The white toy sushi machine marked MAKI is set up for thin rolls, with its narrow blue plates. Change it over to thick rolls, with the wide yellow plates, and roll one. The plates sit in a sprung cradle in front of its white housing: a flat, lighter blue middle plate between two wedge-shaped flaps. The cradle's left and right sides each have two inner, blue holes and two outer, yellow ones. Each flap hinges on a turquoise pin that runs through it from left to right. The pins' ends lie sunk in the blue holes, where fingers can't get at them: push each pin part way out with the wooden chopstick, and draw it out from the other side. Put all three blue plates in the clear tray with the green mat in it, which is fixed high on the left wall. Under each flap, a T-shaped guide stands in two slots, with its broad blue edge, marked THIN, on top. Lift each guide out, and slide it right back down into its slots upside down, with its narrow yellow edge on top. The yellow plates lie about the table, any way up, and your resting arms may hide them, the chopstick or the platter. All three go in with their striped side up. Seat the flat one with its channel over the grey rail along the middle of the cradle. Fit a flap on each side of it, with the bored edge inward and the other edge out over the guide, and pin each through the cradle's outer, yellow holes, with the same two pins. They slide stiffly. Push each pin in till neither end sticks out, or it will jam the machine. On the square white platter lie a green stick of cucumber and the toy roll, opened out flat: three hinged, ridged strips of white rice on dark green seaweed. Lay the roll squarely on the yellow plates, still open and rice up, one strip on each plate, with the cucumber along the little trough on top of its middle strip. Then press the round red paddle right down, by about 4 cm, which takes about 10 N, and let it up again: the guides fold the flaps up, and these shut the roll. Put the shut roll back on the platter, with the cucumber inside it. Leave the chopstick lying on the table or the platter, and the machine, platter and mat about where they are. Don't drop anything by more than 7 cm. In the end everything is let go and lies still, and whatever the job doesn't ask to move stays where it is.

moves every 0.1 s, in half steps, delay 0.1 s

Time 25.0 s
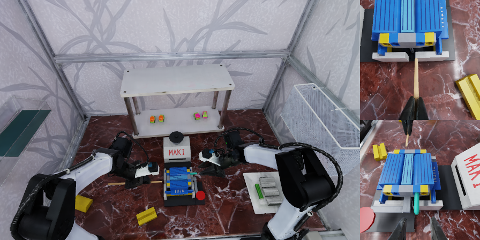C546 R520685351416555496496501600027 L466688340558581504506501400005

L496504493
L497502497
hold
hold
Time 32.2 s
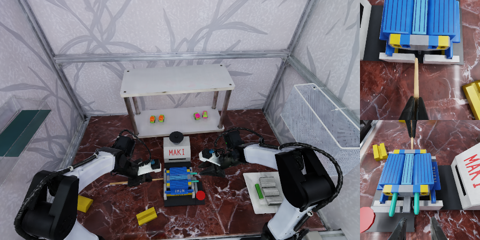C546 R520685351416555496496501600027 L466690344556582508514500401005

L403528597497432505496
L400522609499426504496
L434514613502424500496
L463512612502424499496
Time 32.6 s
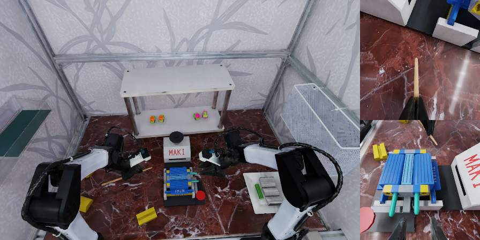C546 R520685351416555496496501600027 L452696358548585524545499411005

L503508594503436495496
L527504581504446493496
L529500555506464493496
L521496540505476495496
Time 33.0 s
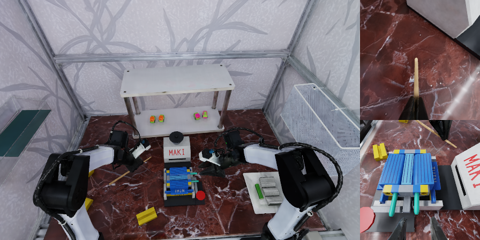C546 R520685351416555496496501600027 L453699370540585535567499426005

L504492526505484497496
L496490517504490499496
L493488513504494501496
L494488509
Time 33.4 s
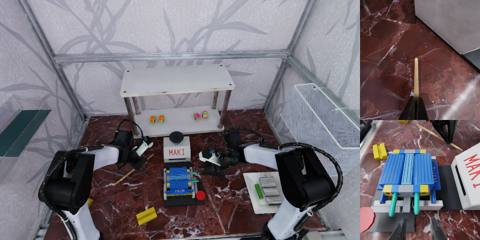C546 R520685351416555496496501600027 L456700373538584539574498432005

L494490507
L497490505
L497490505
L497490505
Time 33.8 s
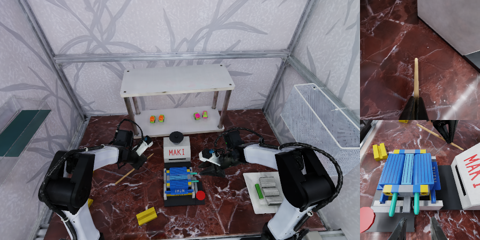C546 R520685351416555496496501600027 L456700374538584540574498433005

L497492503
L498494500
L498496500
L498496500
L498496500
L499496498
L500496498
L500496498
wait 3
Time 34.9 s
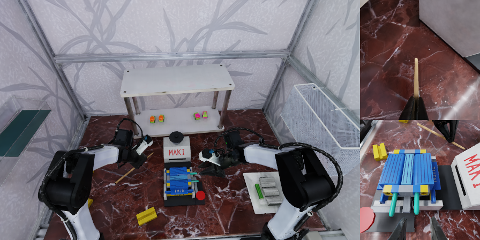C546 R520685351416555496496501600027 L456699375537583541574499433005

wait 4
L500512500
L501520502502500499496
L501528502
L500536502
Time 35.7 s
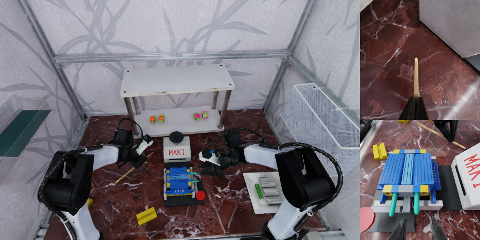C546 R520685351416555496496501600027 L456699375538583542574500433005

L499542498
L501542496
L500546494494500499496
L500546492494500500496
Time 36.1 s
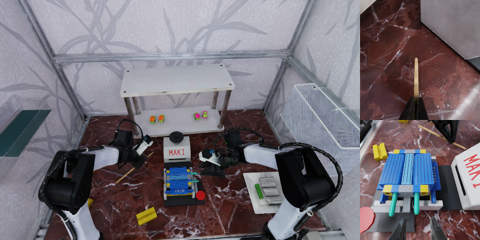C546 R520685351416555496496501600027 L456700376538582544574501433005

L501548490492500500496
L499546487492500500496
L499542489494500500496
L499538489
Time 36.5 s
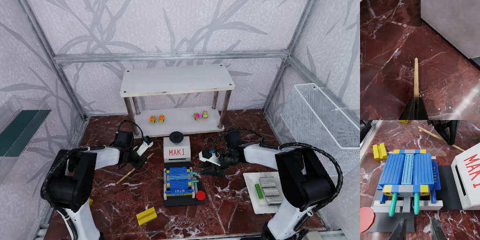C546 R520685351416555496496501600027 L456702376538582543574501433005

L501534490
L501534490
L501534490
L498534491
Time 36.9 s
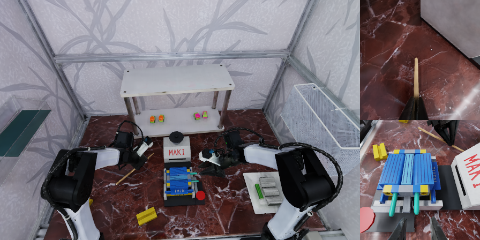C546 R520685351416555496496501600027 L456702376538582543574501433005

L498530491
L499516496
hold
hold
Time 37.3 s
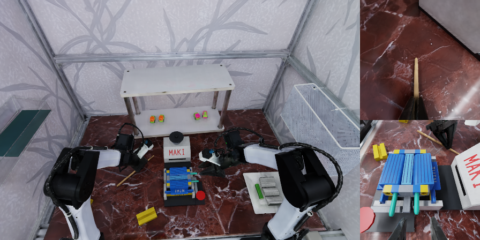C546 R520685351416555496496501600027 L456706375538583541574499433005

L500504498
L500504498
L500502498
L499504496
L499502496
L499502496
L499504496
L499504496
L499502496
L501502496
L501502496
L499502496
L499502498
L499502498
L501502496
R495502497 L501502496498500500519
R492502492501498502500 L501502496498500500519
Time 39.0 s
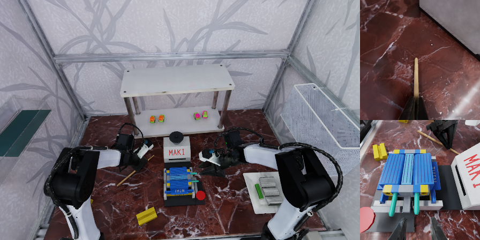C546 R520685351416555496496501600027 L456706375538583542574500433007

R492504492 L499502498498500500514
R494504490 L496502499
R496502493 L491486485493498502500
R496500493 L487468472489498501500
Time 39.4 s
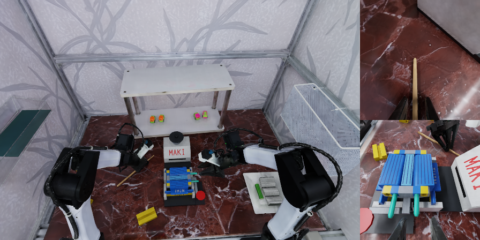C546 R519685351416554497495499600027 L456706375539582541574499433022

R496502493 L486448467485492502500
R496502491 L488430472484486500500
R498502493 L508428492482470499500
R499500496 L528430511477456500500
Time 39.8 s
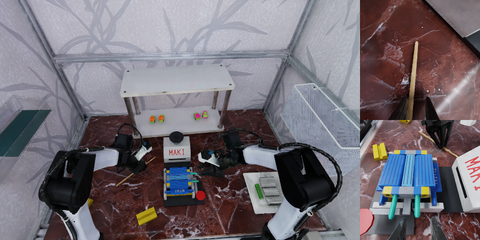C546 R519686351416554496495500600027 L454704368536588532577492436022

L559436513467438506500
L580444504458426512500
L598450490458416520500
L601454476460410527500
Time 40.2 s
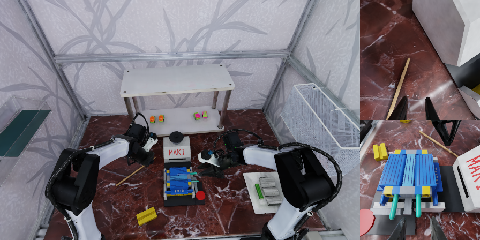C546 R518686351416554496496501600027 L466695369526593526590487458022

L598448465474416529540
L590442463487424528540
L569444464496438524540
L557450471501450519521
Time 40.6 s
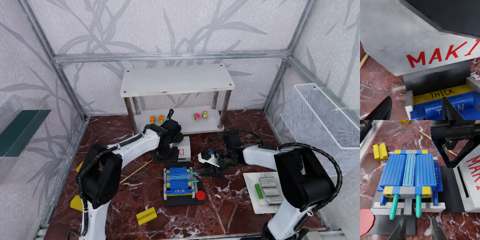C546 R518686351416554496496501600027 L488689365508598518599494489066

L538458481505464514515
L530464489508476510505
L513472499509484506500
L503476505507490504500
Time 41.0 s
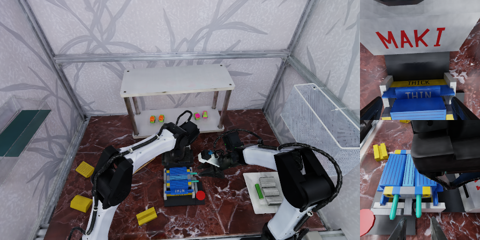C546 R518686351416554496495501600027 L497685360500598518600500502085

L496480509507492504500
L499478510506496501500
L501478511506496501500
L503478513506498500500
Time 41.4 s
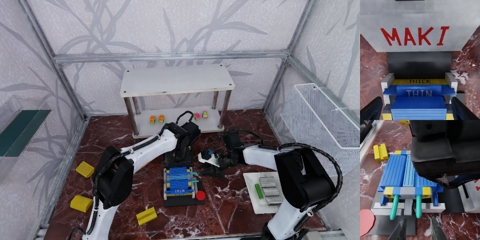C546 R518686350416554496495501600027 L496685360497598518600502506085

L501482511506498500500
L499490504
L500494502
L500494500
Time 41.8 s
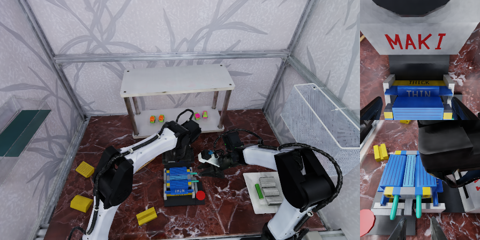C546 R518686350416554496495501600027 L496683361497598521600502507085

L502494500
L502496500
L502496500
L502496500
L502496500
L502496500
L502496500
L502496500
L502496500
L502496500
L502496500
L502496500
L502496500
L502496500
hold
R487500503502502500500 L506510501503500497500
R474502506 L510520502506500493500
R476502506 L508522500505500495500
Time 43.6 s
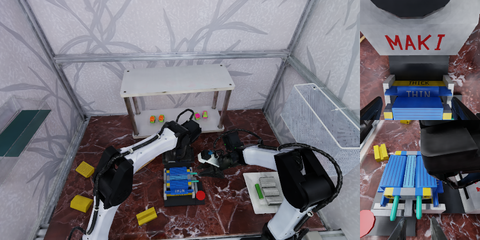C546 R517685350416554495495500600027 L497683362497598522600501507085

R481506510 L502526492
R487510511500506498500 L500524492
R487514509500506498500 L496524491500498498500
R487518509501506496500 L494522490
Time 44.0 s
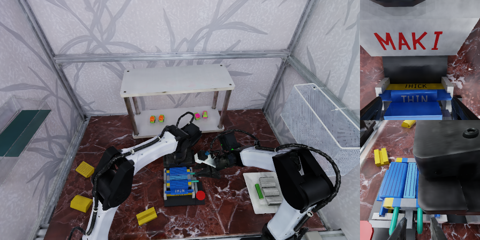C546 R514685350415552495494499600027 L498686361499597523600500506085

R493518511499506496500 L496516493
R497522512500506494500 L495512488498498500500
R498528510498506493500 L496512484
R497532505496504493500 L493514480
